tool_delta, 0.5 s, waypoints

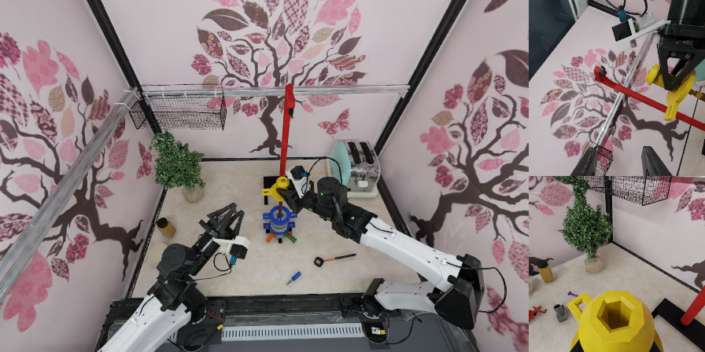R 57 568 428, -72 26 65, 67 0 74, 28. L -86 526 314, 62 -26 74, 42 91 -3, 35. Camera 894, -1 76 65, 100 1 0

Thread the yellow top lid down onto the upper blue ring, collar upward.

R487499504499501500472 L500500500501499501501
